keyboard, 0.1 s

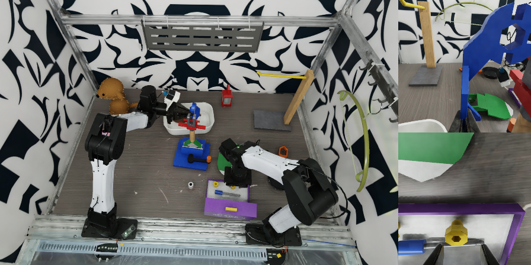R 148 878 342, 1 100 -6, 99 -2 -12, 36. L -36 729 598, 98 2 -17, -17 1 -99, 5. Camera 925, 0 82 57, 100 0 0

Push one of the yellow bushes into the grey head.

R> d1 f2 s1 L> r2 x5
